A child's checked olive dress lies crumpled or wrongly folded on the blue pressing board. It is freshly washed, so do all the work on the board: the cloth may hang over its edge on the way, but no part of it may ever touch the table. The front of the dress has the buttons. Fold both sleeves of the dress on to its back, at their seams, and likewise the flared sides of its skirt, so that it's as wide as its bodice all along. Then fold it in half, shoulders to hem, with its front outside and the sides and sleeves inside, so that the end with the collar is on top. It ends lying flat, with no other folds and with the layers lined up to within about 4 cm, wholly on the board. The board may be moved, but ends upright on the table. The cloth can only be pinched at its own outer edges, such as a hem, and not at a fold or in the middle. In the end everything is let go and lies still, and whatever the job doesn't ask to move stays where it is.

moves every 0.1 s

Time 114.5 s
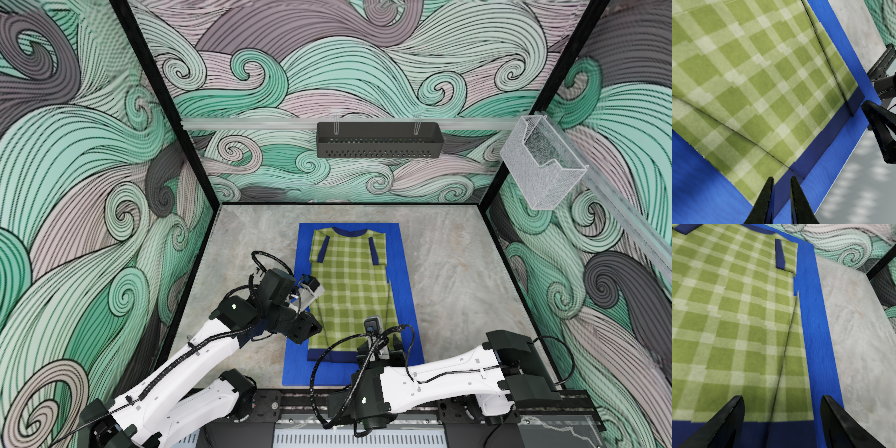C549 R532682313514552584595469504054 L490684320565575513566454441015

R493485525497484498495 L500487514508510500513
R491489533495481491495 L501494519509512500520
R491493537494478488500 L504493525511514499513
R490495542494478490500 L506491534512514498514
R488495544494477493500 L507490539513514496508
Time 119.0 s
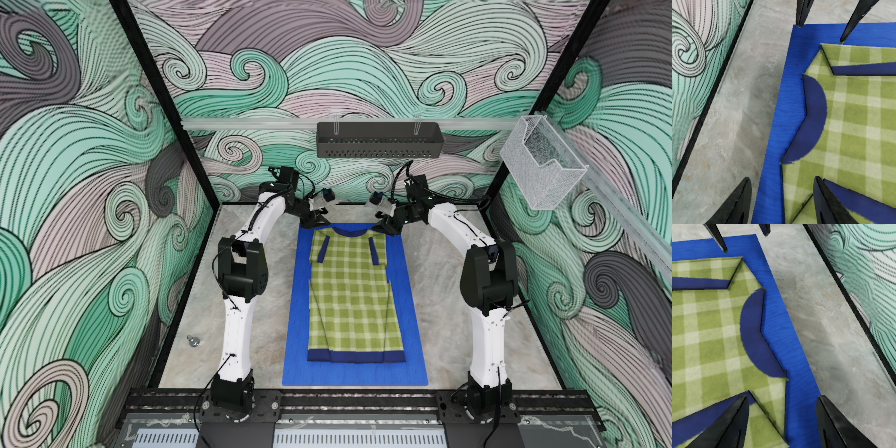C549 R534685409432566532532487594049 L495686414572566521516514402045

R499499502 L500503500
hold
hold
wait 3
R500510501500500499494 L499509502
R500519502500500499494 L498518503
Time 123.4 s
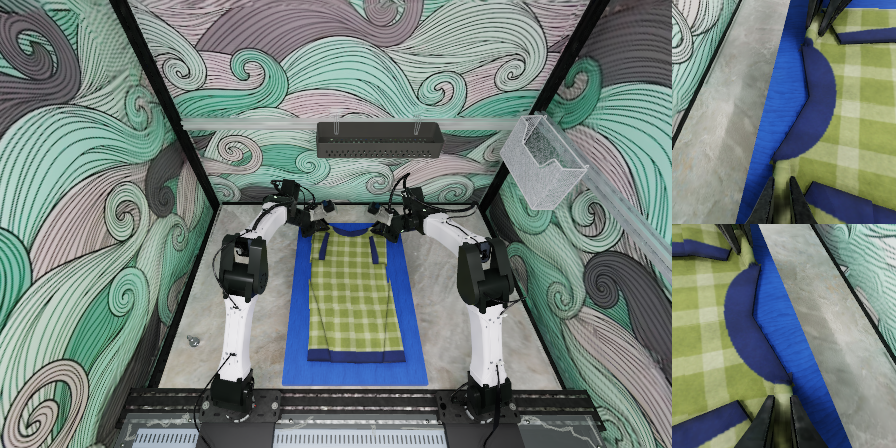C549 R534697411432564534532484594011 L495698414572566522516514402011

R501503498 L500502499
R501493496499500501490 L500492497500500499490
R501483495501500503490 L500482496501500497490
R500466492503499505490 L500465493503501495490
R499450492506498508490 L500448490505502492490
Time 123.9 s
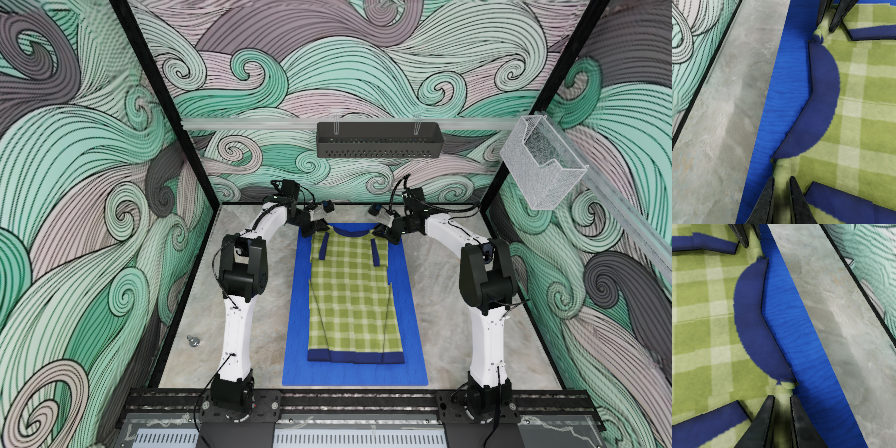C549 R535697407433568532532488594011 L494698414572566521516514402011

R496431493511497511490 L500430485508502490490
R494413493516496513490 L500412482511503488490
R490415500518495514490 L503414488513504488490
R488424506519495514490 L506423493513504488490
R487423500519494514490 L507421486514506487490
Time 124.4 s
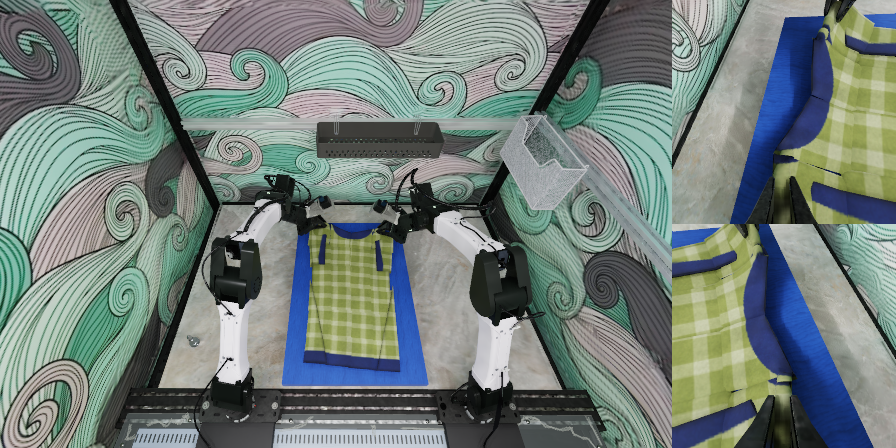C549 R537687402433567533533488594011 L493688409573565522517514402011

R487415492520492515490 L506412478515507486490
R487416493520493515490 L506415479515506486490
R486421500520493515490 L506422485515506487490
R485421492520492514490 L506423478515507487490
R485420480519491514490 L505422468514508486490
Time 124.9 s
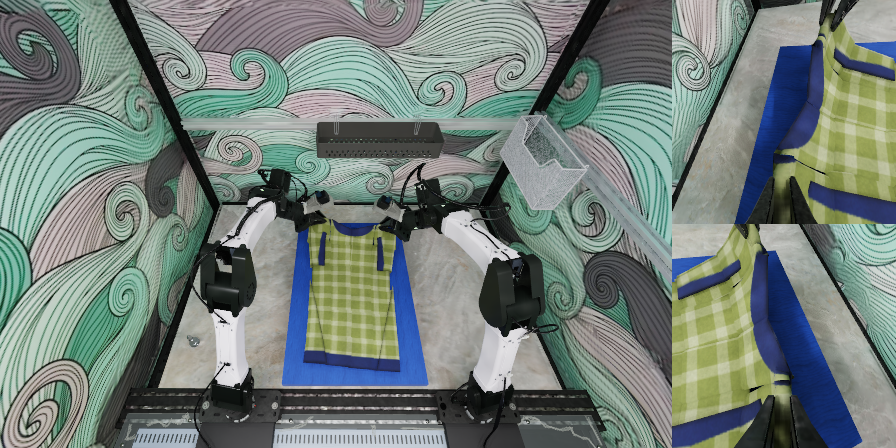C549 R537677397431564535532484593011 L493677404576561524516517403011

R485424483519491514490 L505427471513507487490
R486427492520492514490 L505429479514507488490
R485428486520491514490 L505429474516507488490
R485428474520489513490 L504429462515508488490
R484430478520490513490 L504432465515508488490
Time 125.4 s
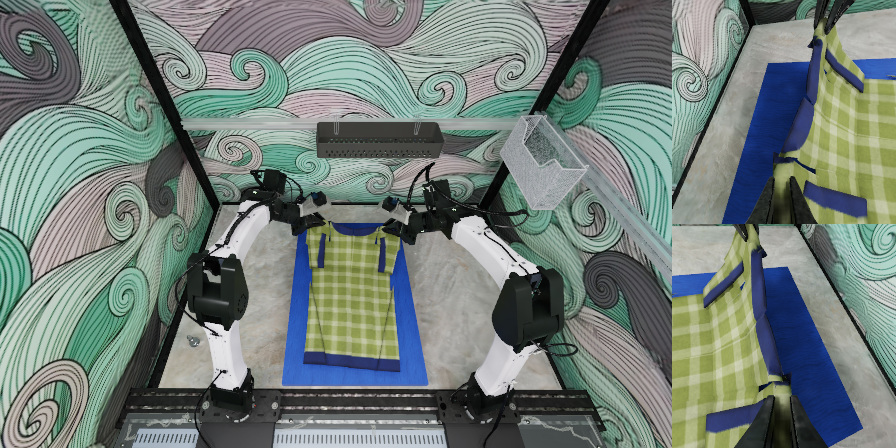C549 R538668388428560535531482593011 L492668394579557523515519403011

R484430488520491513490 L505433477516507489490
R484434486520490513490 L505437474516508489490
R484438477520488512490 L505442464515509489490
R484436473520488512490 L505441461515509489490
R483429467523487513490 L505433456518509489490
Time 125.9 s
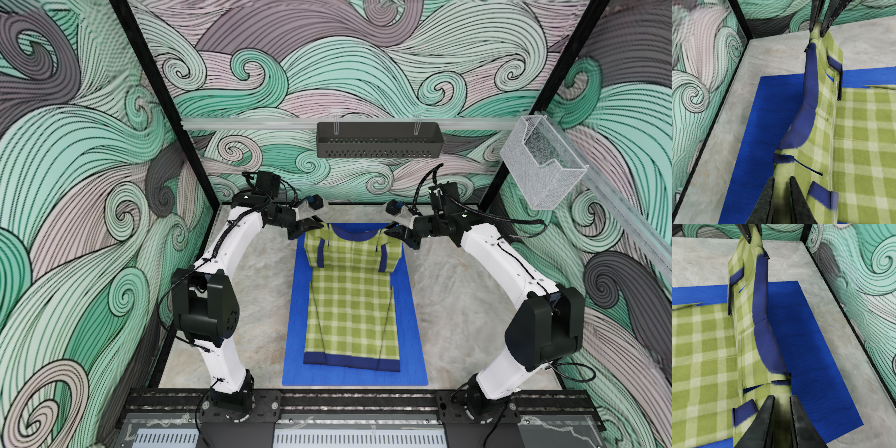C549 R538661380426557536528478593011 L492660386580554524513524404011

R483429465523486513490 L506433453519509488490
R484437470522487512490 L506441457517509489490
R484440468522487512490 L507445456517509489490
R485444465521486512490 L508447454517510489490
R486447471520487511490 L508453459516509490490
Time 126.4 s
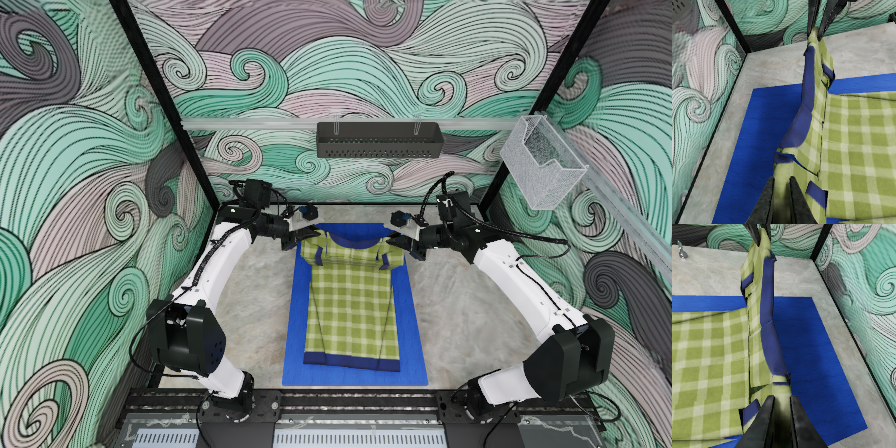C549 R537655366423553534522473594011 L490654372582551525512529405011

R486447468520487512490 L509453456517509490490
R487451464520488512490 L510456452517509490490
R487456470518488511490 L509460460515508491490
R487455470519489511490 L509461459515508491490
R488457469519489512490 L509465458515507491490
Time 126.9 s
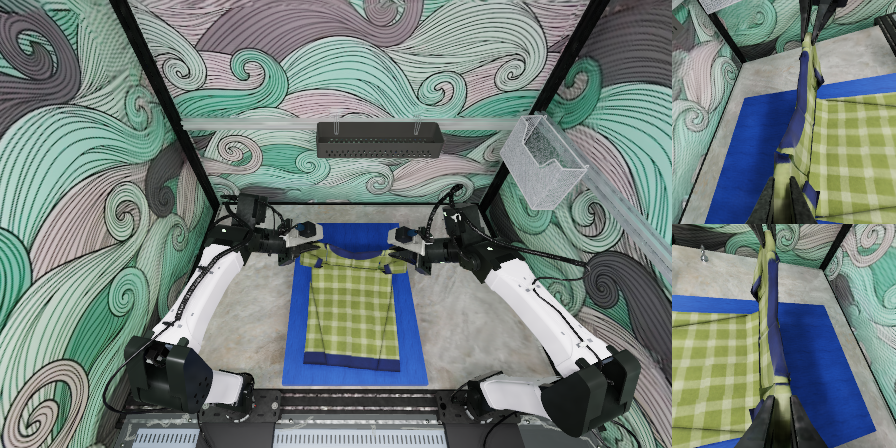C549 R537654354421552531518470594011 L491652359584549525509534406011

R488466461519488511490 L509474450514507491490
R489465460520489512490 L509475448514506491490
R489467463521489512490 L508477453515505491490
R489471467521490512490 L508481456515505492490
R489476470520491512490 L507487459514504492490
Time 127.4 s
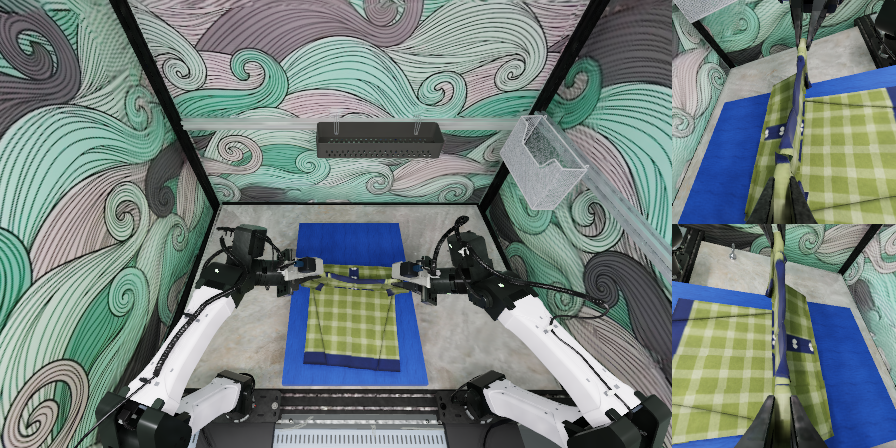C549 R537661337419552527511468594011 L492657341585547525506537407011

R489478471521492512490 L507490461514504492490
R489480474521493512490 L507493464515504492490
R489481476521494513490 L508495466516504491490
R488482481521494514490 L508497470517504491490
R488484483522495514490 L507497474518504491490
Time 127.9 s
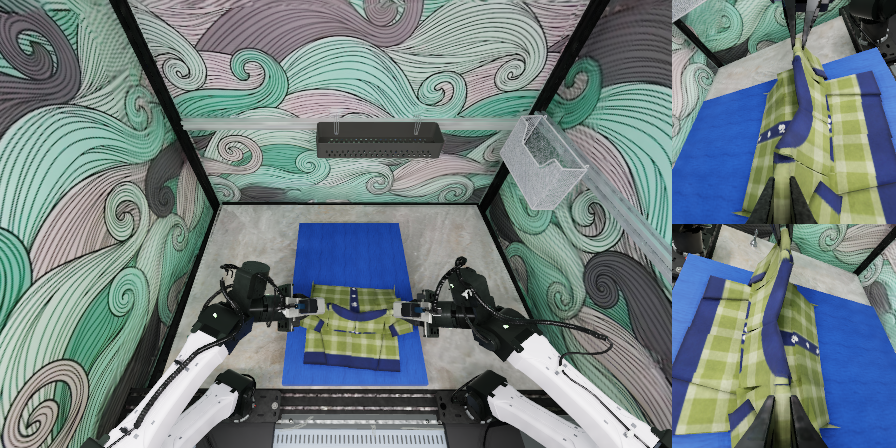C549 R538674323419552526505462592011 L492670327584547525504542409011

R487482486522495515490 L507496478518504491490
R487481487523495515490 L507495480519504490490
R487478489523495515490 L507494480519504490490
R487478488523495515490 L507493481520505490490
R487480487523494514490 L508491482522505491490
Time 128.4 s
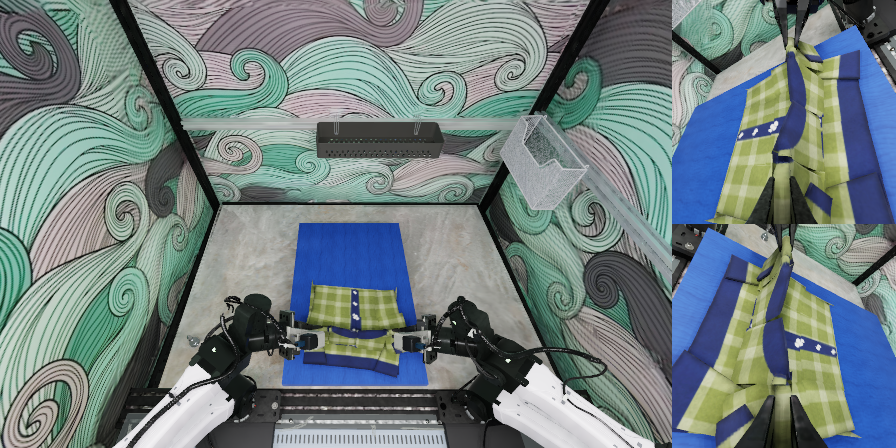C549 R538684315417547530502448585011 L493681317585544528500553415011

R488481487523494513490 L507491483522505491490
R490476491519494512490 L506486487518504492490
R490475492518494511490 L503492489515504494490
R490475492518494511490 L502496489513504496490
R489477489517493511490 L502494488514504495490
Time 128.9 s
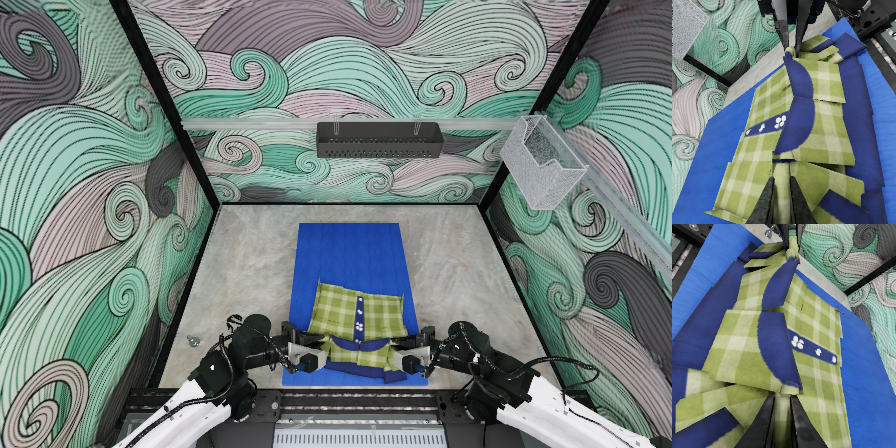C549 R538690311416542535500436577011 L494685313587538532499566425011

R490473491515493511490 L503490489512504495490
R490471494514494511490 L502488492511503495490
R490469495514495512490 L502486493511503494490
R490472493513494512490 L502486492511503493490
R491474493512494511490 L502487492511504494490
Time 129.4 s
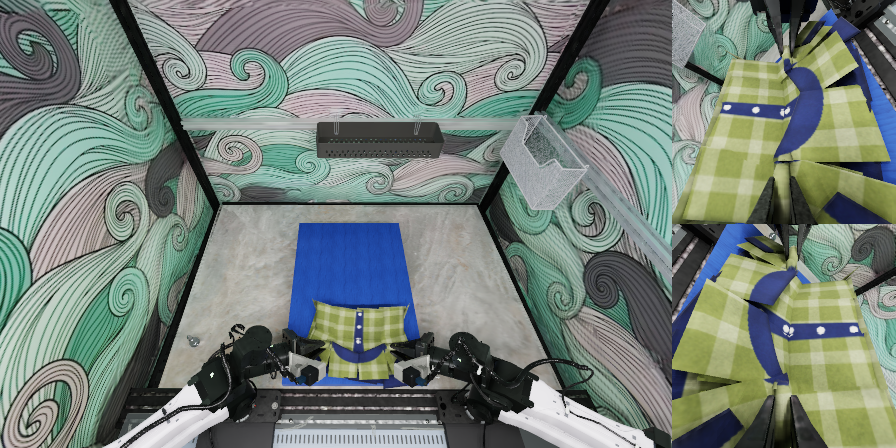C549 R537691309415539536498429571011 L494688311587536533497571430011

R492476493511495510490 L502487492511504494490
R492477493510495509490 L502486493509504494490
R492477494508495509490 L502485493507504494490
R493477496506496509490 L502484494505504494490
R493477496505495509490 L503483494505504494490
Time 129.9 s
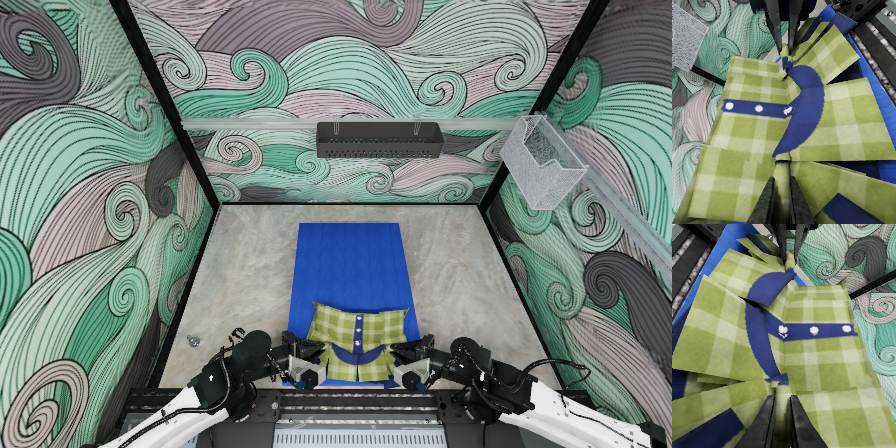C549 R537691309415536538499426567011 L494689311587535535497575434011

R493477495504495508490 L503484493505504494490
R493477495504494508490 L503483493505504494490
R493477495504495508490 L503486494504504495490
R493478496503495508490 L502489496502503496490
R494479497503497508490 L502491497501502497490
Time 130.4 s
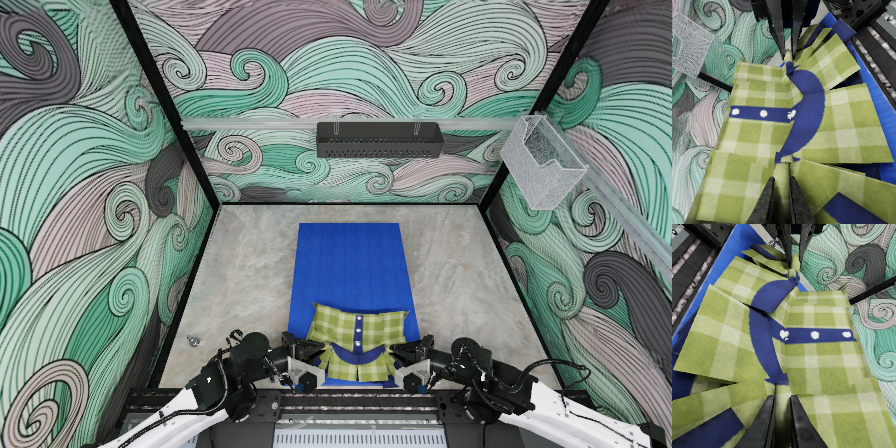C549 R536691308413535536497425566011 L494687310588532535498577436011

R495480499503498507490 L502491497501502497490
R496481500503499507490 L502492498501502497490
R497484501502500505490 L502492498501502497490
R498487501502500504490 L502492498501501497490
R498490501501500503490 L501493499
